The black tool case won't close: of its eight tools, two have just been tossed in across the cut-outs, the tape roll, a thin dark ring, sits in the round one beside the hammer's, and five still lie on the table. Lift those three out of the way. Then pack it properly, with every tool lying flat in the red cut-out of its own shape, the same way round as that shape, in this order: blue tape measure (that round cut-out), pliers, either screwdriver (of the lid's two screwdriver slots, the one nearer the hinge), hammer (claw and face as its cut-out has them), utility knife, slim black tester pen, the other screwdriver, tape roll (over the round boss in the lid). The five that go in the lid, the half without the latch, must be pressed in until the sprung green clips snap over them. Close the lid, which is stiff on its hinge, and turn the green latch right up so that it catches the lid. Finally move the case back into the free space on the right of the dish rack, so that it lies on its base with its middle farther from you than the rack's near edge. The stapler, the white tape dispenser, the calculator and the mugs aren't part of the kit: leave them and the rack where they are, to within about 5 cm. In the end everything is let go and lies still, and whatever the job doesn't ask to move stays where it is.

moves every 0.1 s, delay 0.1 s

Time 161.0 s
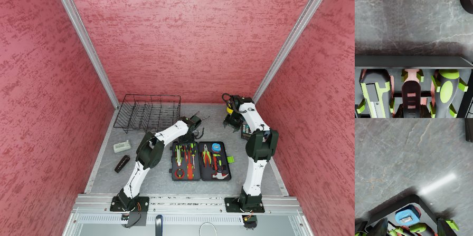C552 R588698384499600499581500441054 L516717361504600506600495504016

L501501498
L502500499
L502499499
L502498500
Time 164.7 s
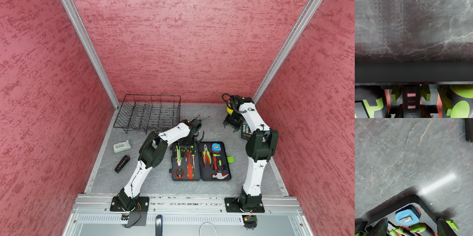C552 R588698384499600499581500441055 L516726360501600503600499501016

L500508500
L500506500
L499506500
L499506499
L498506499
L498506499
L498506499
L499506499
L499506499
L499502499
L500497500500500500490
L500498500
L501498501
R487503507502502499493 L501498501501500499514
R474506514504505497493 L501498501501500499514
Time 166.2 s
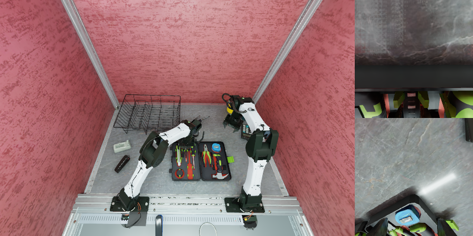C552 R588698384499600499580500440052 L516726360500600503600500501017

R477506514504505497500 L501498501501500499512
R469508519506507497500 L500489501
R469511524507509497500 L500481501502500498500
R465512529509512496500 L500474501503500497500
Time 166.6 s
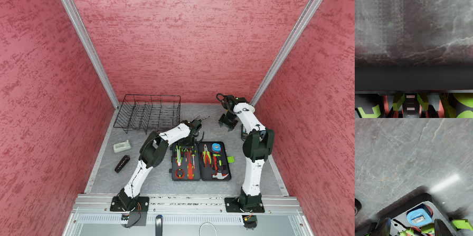C552 R580699386501600502578501438048 L516726360501600503600499501028

R473510524507509496500 L501474502503500497500
R472510524508510497500 L501462502503500497500
R471510525509511497500 L501453502503500497500
R466511528510512497500 L502445503503500497500
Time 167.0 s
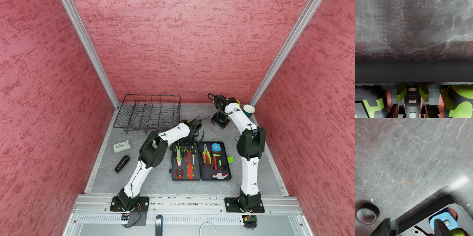C552 R570701392504600508573503432048 L516724360500600503600500501028

R472511523508510497500 L501452502503500497500
R470511522509510498500 L493453498
R471511523509511499500 L486454494
R466511528511512499500 L482450494501501499500
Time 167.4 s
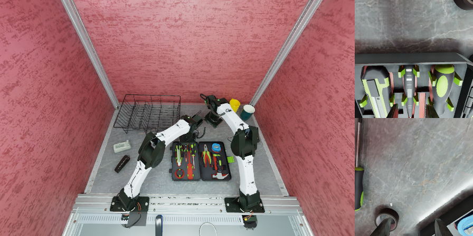C552 R561704397506599515568507427048 L517715361502600504600498500028

R472510524509510499500 L487455497502501498500
R470511522509510500500 L477464495502503498500
R470511522510511500500 L467474490502504499500
R465512527512512501500 L457480485501505500500
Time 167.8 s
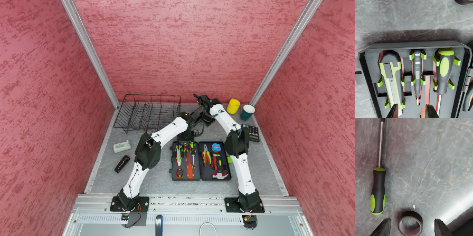C552 R550706404507597524560515421048 L510706357501600503600499497028

R473511520509509500500 L470482492503504498500
R478511515507508500500 L473484495504505497500
R484509513505508500500 L471488494504506497500
R484507515506507500500 L463491489503507498500
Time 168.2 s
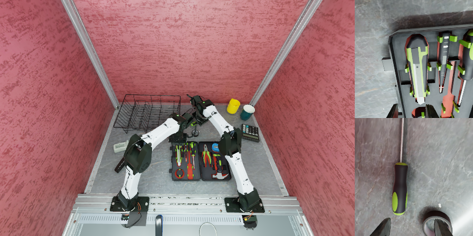C552 R542708408507595530555522419048 L501705354500600502600501493028

R489508509504505499500 L460488489503507498500
R494511499500503497500 L461487491504508497500
R498510497499502497500 L462488491504508497500
R500509499499502497500 L461491489503509497500
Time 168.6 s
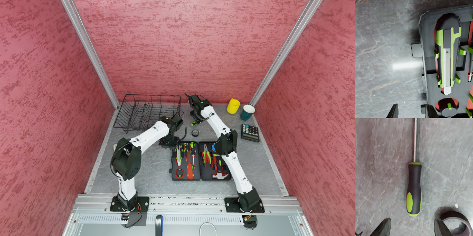C552 R539708411506594535551527418048 L487705348499600502599501487028

R500509501 L461492488503509498500
R500509501 L462492488503509498500
R500508499 L462492488503509498500
R499505498 L461492488503509498500
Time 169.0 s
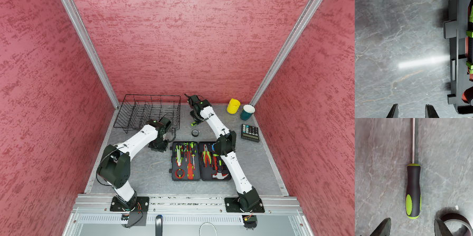C552 R539709411508594534550526417048 L473704343499600501598501481028

L461493487502509498500
R498498501 L461494487502510498500
R500499502 L461494486502510498500
L461495485502511498500
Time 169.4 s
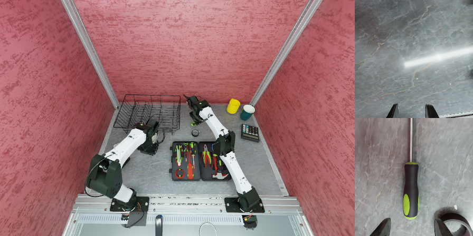C552 R539710411509594534550525417048 L459704339499600502597501475028

L464495485502511498500
L469495486501510498500
L475496487501509498500
L480496489500508498500
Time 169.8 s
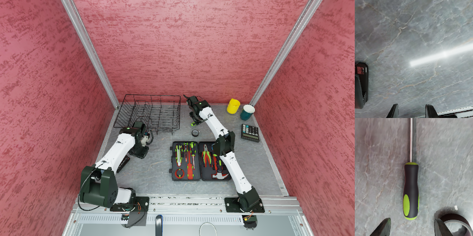C552 R539710411509594534550525417048 L445704335499600503595502468028

L484496489500507498500
L491495492500506498500
L493496492501505498500
L494496493501503498500
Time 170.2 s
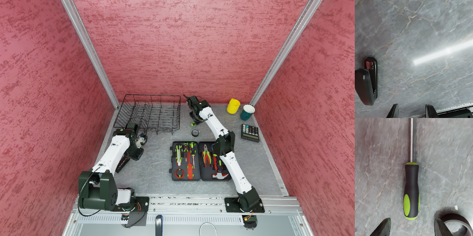C552 R539710411509594534550525417048 L441704333499600502592502462028

L492496493501502498500
L493495494
L493496493501502498500
L493496493500502498500
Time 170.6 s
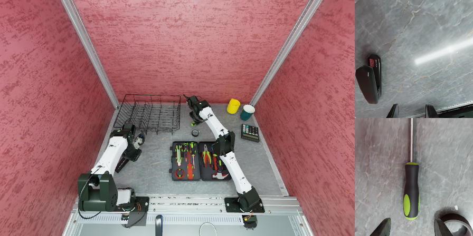C552 R539710411509594534550525417048 L438704332499600502592502461028

L495496493
L498496495
L501496496
L501496496
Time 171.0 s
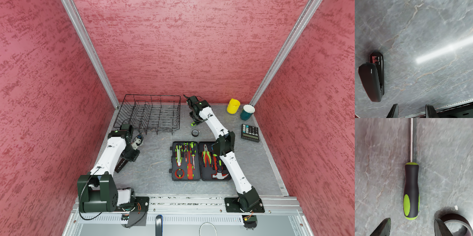C552 R539710411509594534550525417048 L436704331499600501591502459028

L501496496
L501496496
L501496497
L502498498
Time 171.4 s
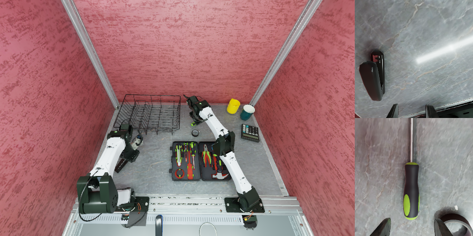C552 R539710411509594534550525417048 L436703331499600502591502459028

L502499499
L502500500
hold
hold
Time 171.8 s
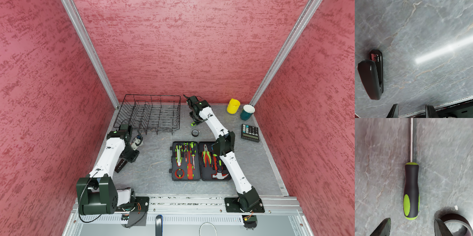C552 R539710411509594534550525417048 L436703330500600502591501459029

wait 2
R500509504
R501517508
R501517508
R500518509
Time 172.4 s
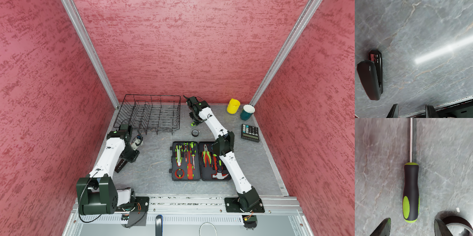C552 R539713412510594533550524417048 L436703330501600502591500459029

R501514510
R502513511
R503513510
R502510508
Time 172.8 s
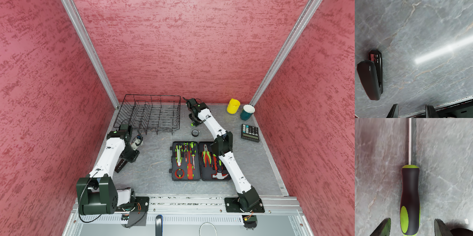C552 R539719414510594533550524417048 L436703330501600502591500459029

R502509507
R501509506
R502512505
R503515504
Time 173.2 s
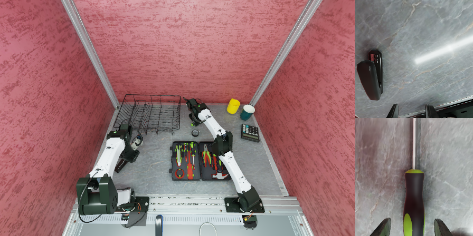C552 R539720415509593535549526417048 L436703330501600502591500459029

R503513504
R503510503
R503508502
R502507501
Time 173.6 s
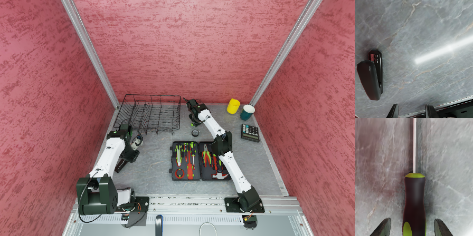C552 R539722416509593535549526417048 L436703330501600502591500459029

R502506500
R502506500
R502506500
R502506500
R502504500
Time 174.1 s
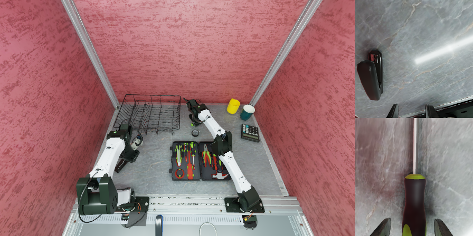C552 R539723416509593534550525417048 L436703330501600502591500459029

hold
hold
hold
hold
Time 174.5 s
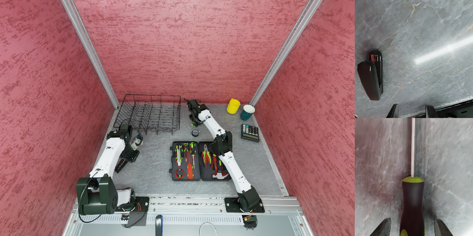C552 R540723417509594534550525417048 L436703330501600502591500459029

R500500500500500500460
R500500500500500500460
R500500500500500500472
R500499500500500500475
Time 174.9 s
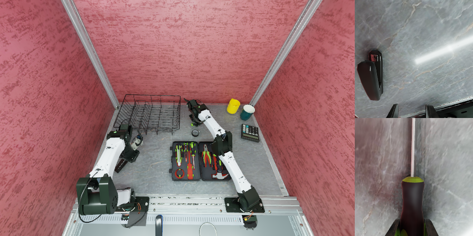C552 R540723416509594534550525417026 L436703330501600502591500459029

R500499500500500500475
R500499500500500500475
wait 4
R500486495
R500473490
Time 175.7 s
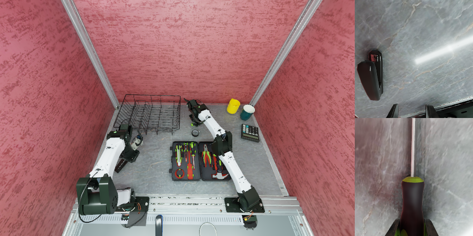C552 R540723416509594534550525417026 L436703330501600502591500459029

R502457483500499500490
R503440476
R501437466501494500490
R495438463505490501490
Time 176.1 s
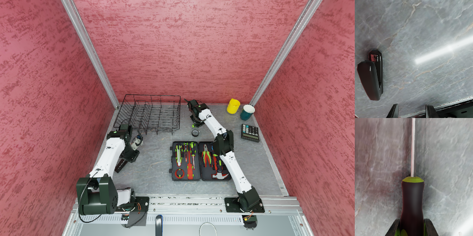C552 R542720411512595528551518416026 L436703330500600502591500459029

R488447465507488502490
R480460469508485503490
R477472469508484503490
R480480463505483502490
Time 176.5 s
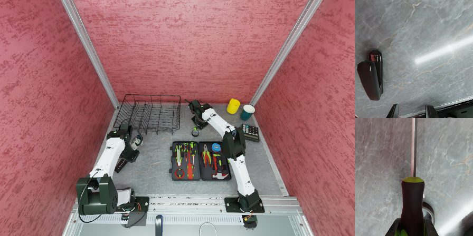C552 R541710398510596527561516422026 L436703330500600502591500459029

R484478476506488502490
R484474478507488503490
R484474475508487503490
R486477462506485502490
